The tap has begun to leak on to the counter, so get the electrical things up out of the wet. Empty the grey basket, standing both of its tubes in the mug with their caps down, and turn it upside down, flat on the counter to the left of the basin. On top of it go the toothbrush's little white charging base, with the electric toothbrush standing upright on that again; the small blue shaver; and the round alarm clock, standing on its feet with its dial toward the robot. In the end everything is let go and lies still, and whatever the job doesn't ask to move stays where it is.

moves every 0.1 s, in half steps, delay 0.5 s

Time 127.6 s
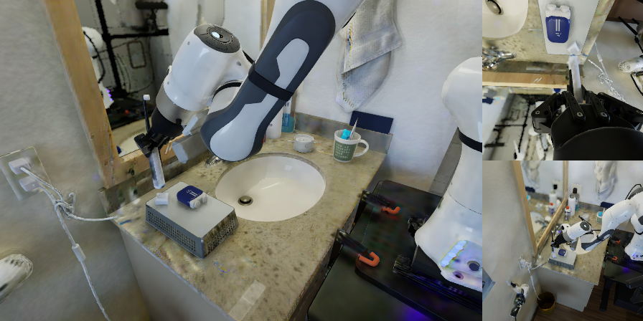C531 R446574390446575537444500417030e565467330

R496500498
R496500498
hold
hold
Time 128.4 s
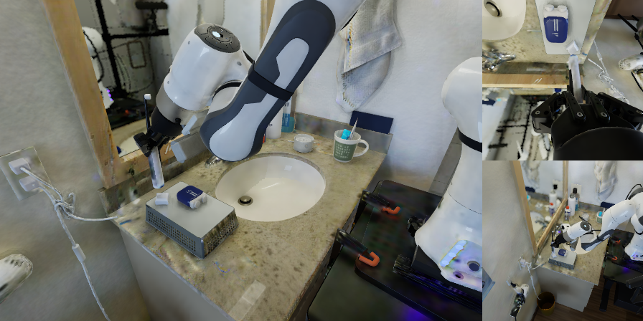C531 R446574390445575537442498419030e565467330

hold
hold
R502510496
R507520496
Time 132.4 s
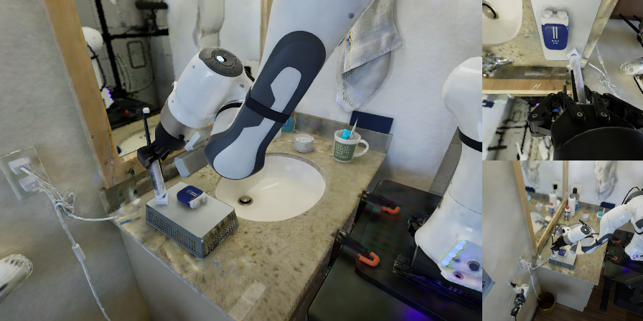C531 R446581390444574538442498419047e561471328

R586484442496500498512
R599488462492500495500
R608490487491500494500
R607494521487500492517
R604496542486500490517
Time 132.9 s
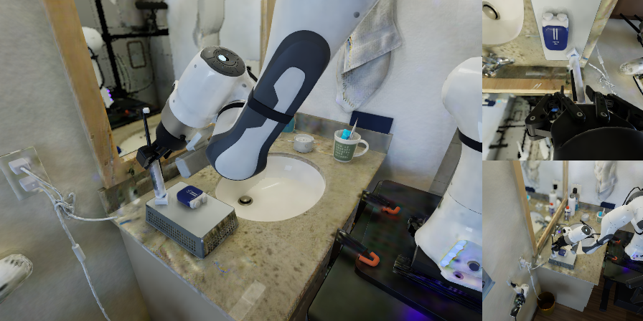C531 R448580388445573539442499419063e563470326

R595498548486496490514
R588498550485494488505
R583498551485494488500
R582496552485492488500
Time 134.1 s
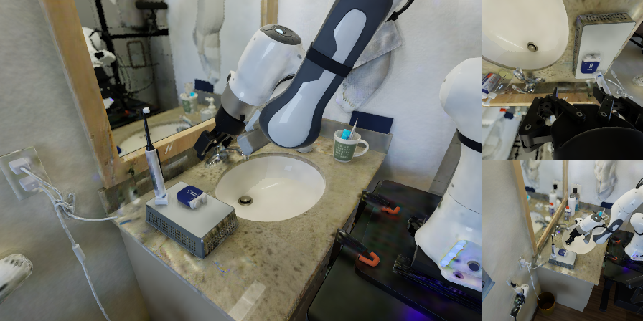C531 R484582401458584534436499423088e581455339

R552492535490492495500
R551490538490492495500
R555492540490492495500
R565494548490494492500
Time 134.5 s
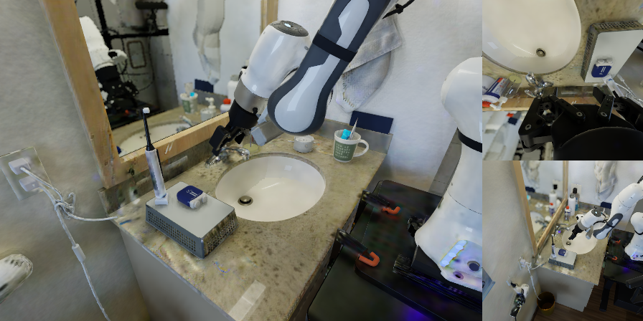C531 R493583409463588531435499424088e586453346

R551492538492494495500
R552492540492494495500
R556494542491494497500
R564496551490496495500
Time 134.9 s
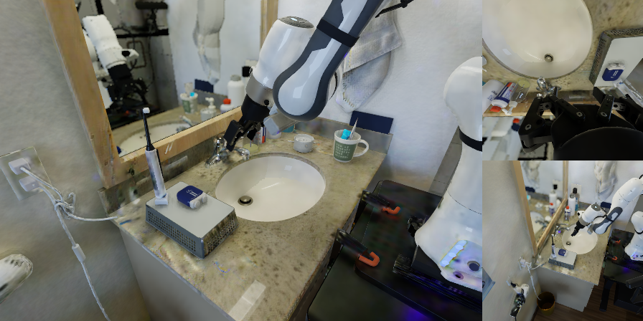C531 R502584416468591527434499425088e590451352

R550492544492496495500
R548490548492496495500
R549490554492496495500
R559492564491498494500
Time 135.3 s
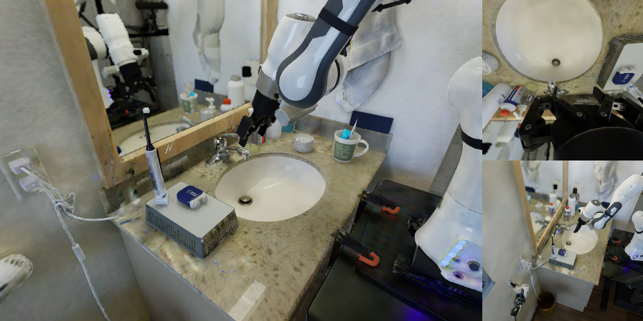C531 R511585423472593523434499425088e594451356

R546490556495498496500
R548490559496498493500
R553492563496498493500
R561496572495498492500
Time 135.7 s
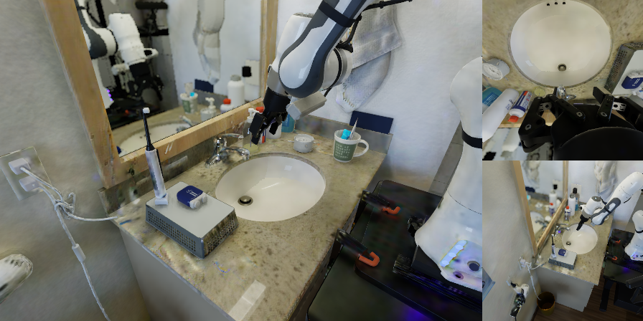C531 R519586429476595519434499425088e596450358

R552496564496498493500
R555498569496498491500
R557500573495498489500
R565504582497498488500
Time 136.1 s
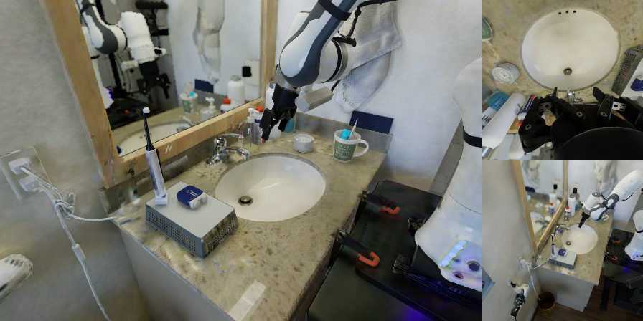C531 R528587436480597515433498426088e598450360

R554502572498498489500
R558504574498498489500
R561506575497500488500
R568506582496500486500
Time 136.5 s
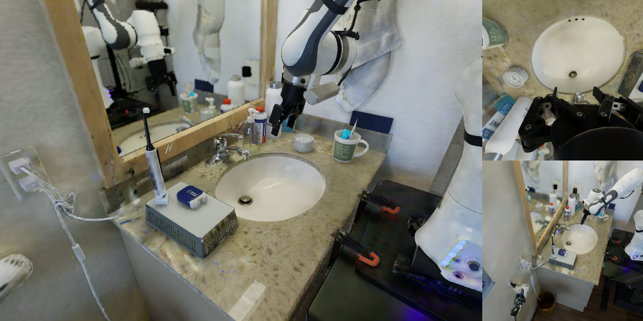C531 R537587443484598510432496426088e597451361

R554506572498498487500
R556508575498498487500
R557512577497498488500
R566516583496500486500
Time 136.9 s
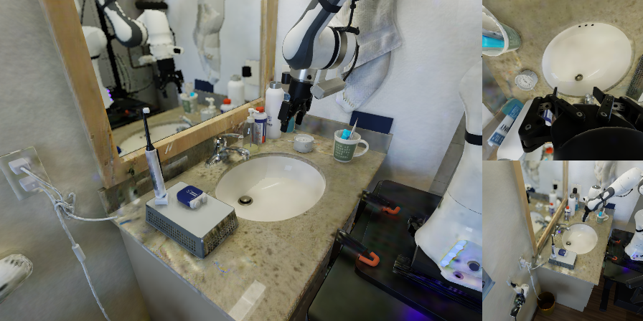C531 R544588450487599507432496427088e595452363

R565528592496500486500
R561538597497498488500
R550546591498498489500
R537560590498498489500
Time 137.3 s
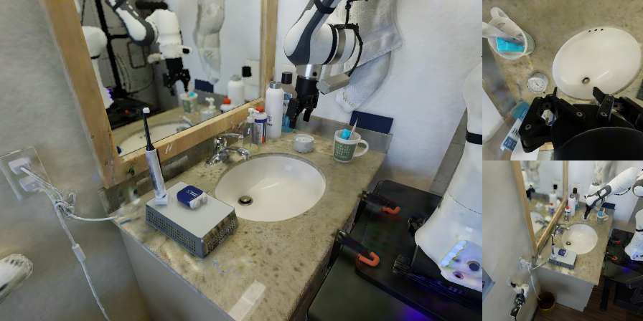C531 R554588459493600503431497428088e589455367

R528572587499496491500
R520576585500496493500
R516562568499496496500
R513558561
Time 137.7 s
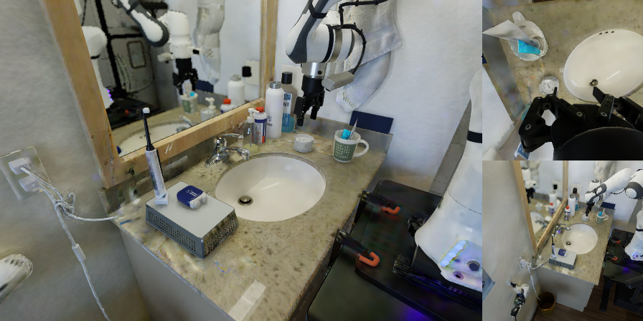C531 R562591468496600501430498429088e584459371

R510550556
R508544552
R507540548
R508536542
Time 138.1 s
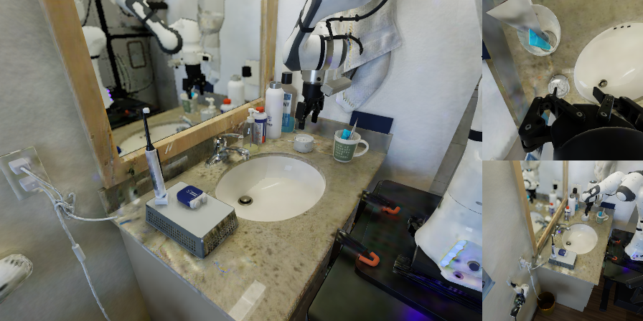C531 R565599477499600500429499429088e577466379

R507532536
R509528532
R508526531
R509526528
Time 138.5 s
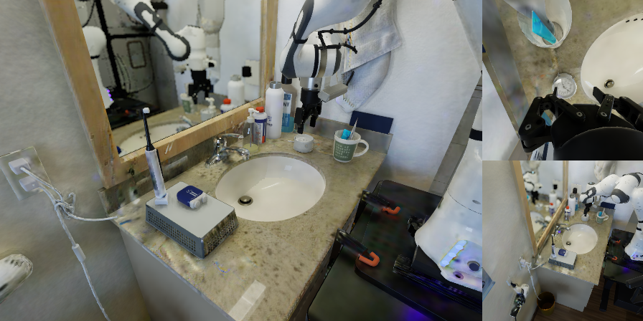C531 R566606483500600500430500429088e573473386

R509526528
R509524525
R509518521
R509514518
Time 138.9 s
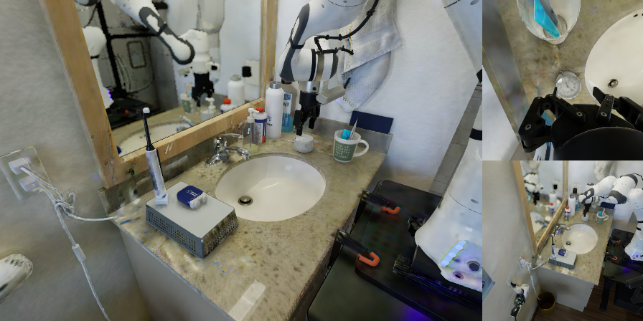C531 R566609486500600500430500429088e571476389

R508512516
R509512513
R509512513
R508510512
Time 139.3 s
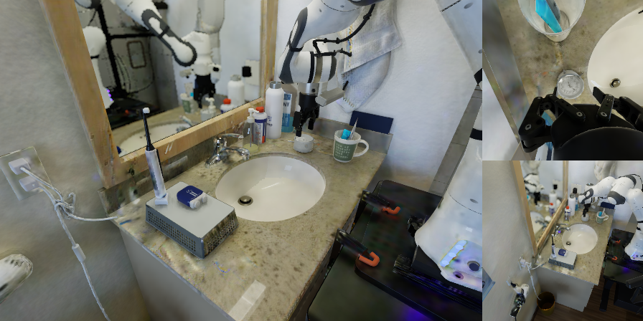C531 R566610487500600500430500429088e571478390

R505508508
R502504506
hold
hold
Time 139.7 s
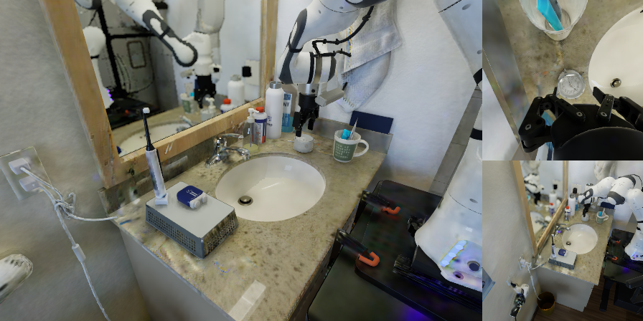C531 R566611488500600500430500428088e571479391

hold
hold
hold
hold
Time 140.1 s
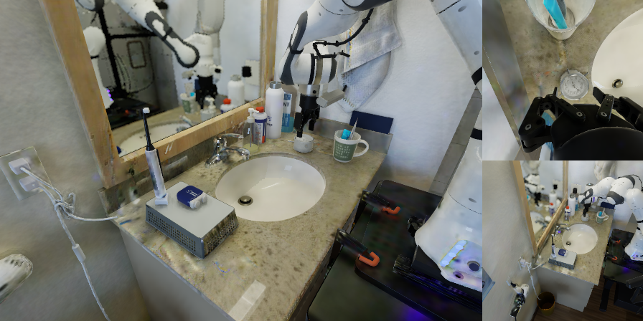C531 R567612490500600500431500428088e571480392

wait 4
R501508497
R501516497
R502524499501498497500
R502532499
R504538502
R502542506
R502546511
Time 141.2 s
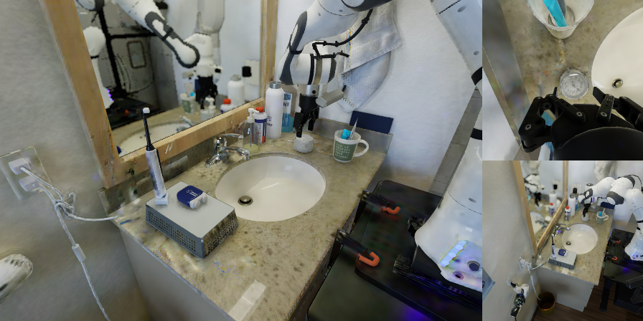C531 R567612490500600500431499428088e571480393

R502546513
R503542515
R503538515
R501530516
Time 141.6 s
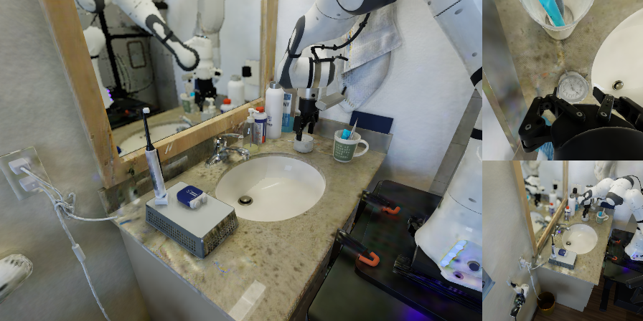C531 R567616488501600498431499428088e570482393

R501522516
R500514514
R500508514
R499506513
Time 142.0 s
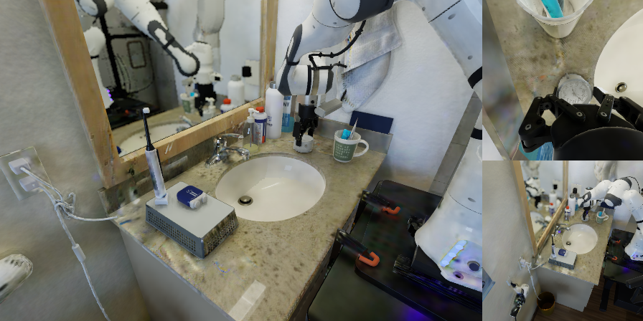C531 R567622488501600498431499428088e569485395

R499506513
R500506512
R501506509
R502504506
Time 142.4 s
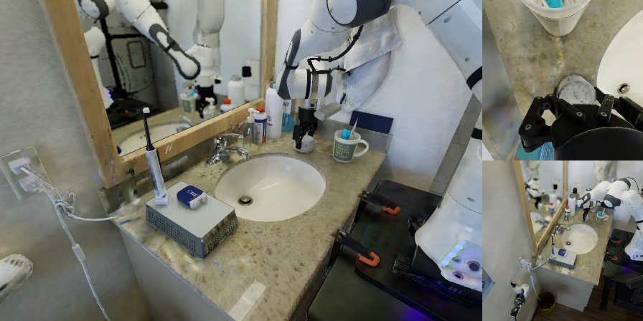C531 R567624488501600498431499428088e568487396

R501502504
R499500503501498502460
R498500501500500500460
R499500498500500500460
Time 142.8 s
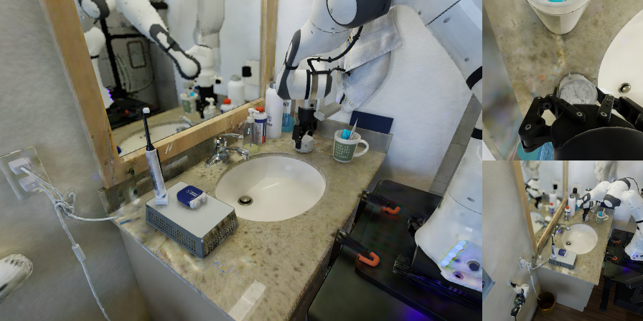C531 R567625489501600499431500427088e568487396

R501500497498500501460
R501500497498500501460
R501500497498500501460
hold
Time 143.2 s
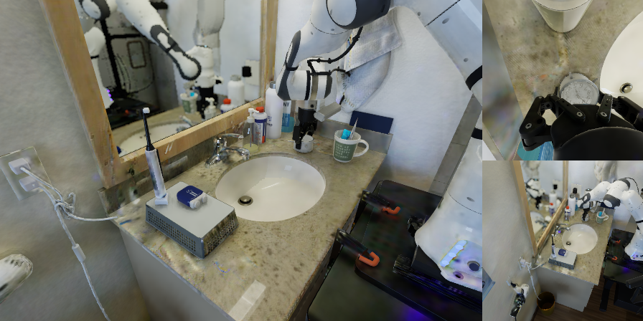C531 R567625490501600500432501427081e569487397

hold
hold
hold
R503472491
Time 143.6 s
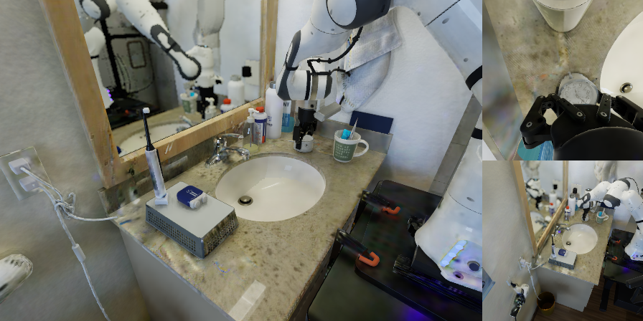C531 R568625490501600500432500427081e569487397

R507446481
R510420475
R514396467
R517382456
R518380447
R515410450
R511440455
R511466462
R513480468498502494490
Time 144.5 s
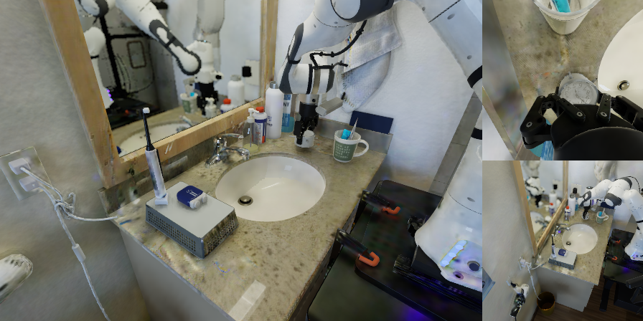C531 R568618491499600501431500427081e570483395

R512484475498502494490
R510482479500502493490
R506480484
R502484489
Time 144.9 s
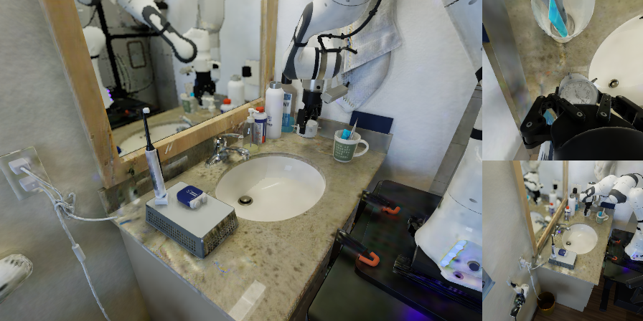C531 R569607488497600500432499426081e573475389

R501488494
R502496499
R502500503
R502504506
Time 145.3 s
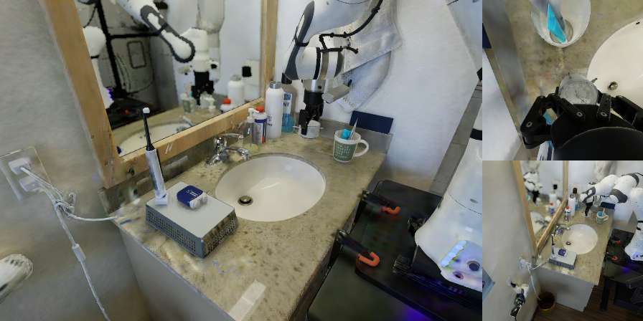C531 R570607485500600500433500426081e573474388

R500504507
R500504507
R500504507
R500504507
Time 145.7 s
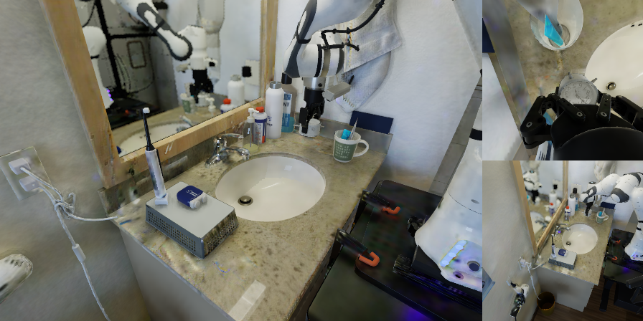C531 R570605484500600500432500427081e574472386

R500504507
R499504506
R501504504
R501504504
R488476470
R476446434
R461420399501500502490
R447404372504500507490
R457424390504500509490
R459442393506500513490
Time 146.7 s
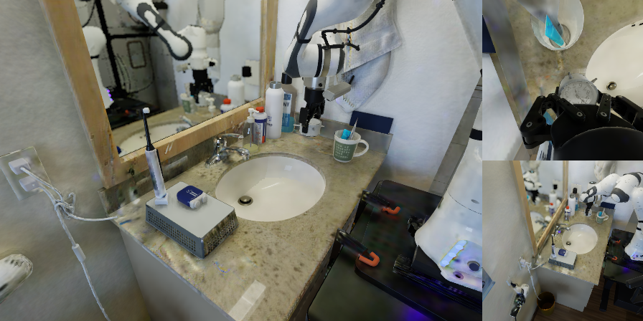C531 R570604484501600500432501427081e575470384

R463456400509500513490
R462462401513500513490
R468470418509500513490
R459474415510500515490
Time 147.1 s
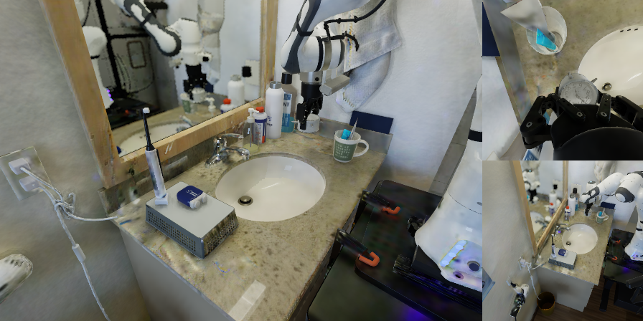C531 R565596476504600503432505426081e576465377

R457474416513500516490
R448474410516500518490
R455480420509500518490
R450482413509498521490
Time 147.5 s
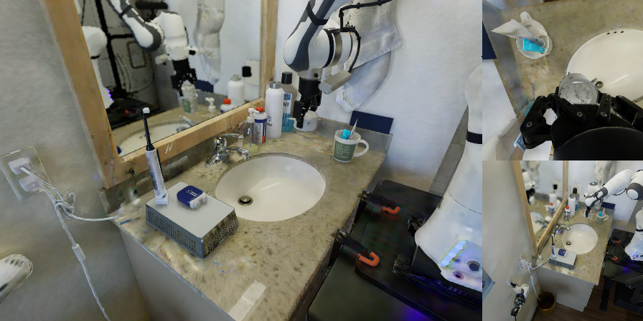C531 R558589463502599511433510426081e587456366

R451478417510498520490
R447474415515500519490
R457476430511500517490
R459474434513502516490
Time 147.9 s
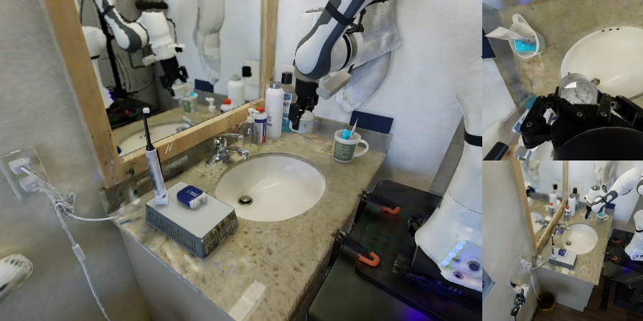C531 R553587456501598521434516427081e596451363

R461472437516502513490
R458472432518502512490
R472478446513502508490
R472478446514502507490
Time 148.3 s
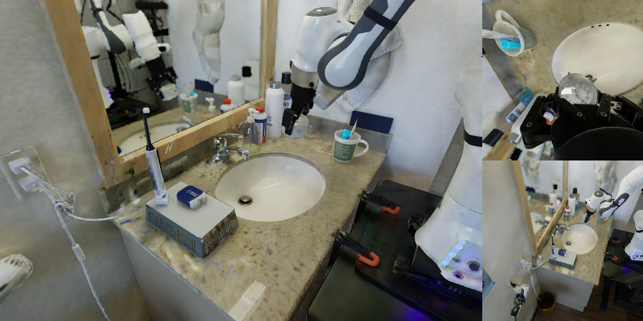C531 R544585442494595530434519427081e610449363

R473476448517502508490
R468474440522502507490
R483478459517504503490
R481480460518504505490
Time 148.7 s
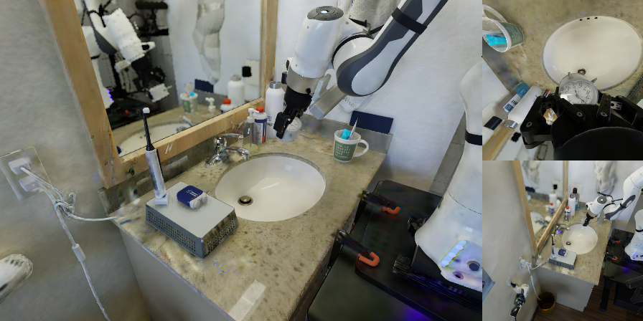C531 R535582432488592538434521428081e615448361

R477480460522502507490
R472482456523500509490
R464486452525498512490
R458488451527496516490
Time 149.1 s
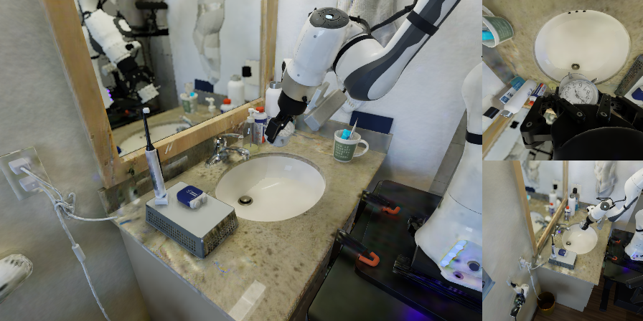C531 R527580422482587545435524428081e615448359

R461490459524496515490
R454498458524494518490
R447504458523492521490
R453508468522492519490
